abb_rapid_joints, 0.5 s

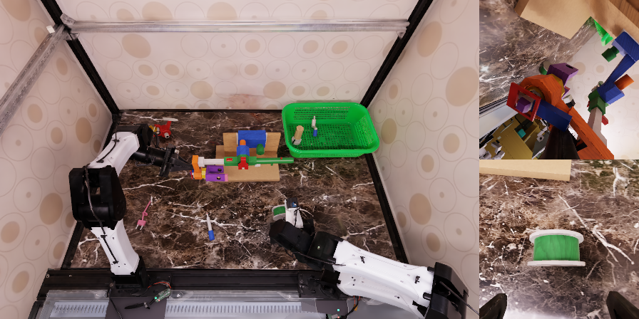R joints 66 51 26 -37 33 46, 178 -175 78, 65 7 -76, 10 -99 0, 89. L joints 0 114 89 -77 65 -29, 348 158 170, -6 -91 -41, 65 -35 68, 0. Camera -89 -15 912, 53 0 -85, 0 -100 0
T_ROB_R: MoveAbsJ [66.1,50.9,25.6,-37.2,33.0,46.1], vmax, fine, tool0;
T_ROB_R: g_MoveTo 89.1;
T_ROB_L: MoveAbsJ [0.3,113.5,88.9,-77.4,65.2,-29.2], vmax, fine, tool0;
T_ROB_L: g_MoveTo 0.0;

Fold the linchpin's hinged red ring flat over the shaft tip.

T_ROB_R: g_MoveTo 89.6;
T_ROB_L: MoveAbsJ [0.1,117.5,92.6,-77.2,65.2,-29.6], vmax, fine, tool0;
T_ROB_L: g_MoveTo 0.3;
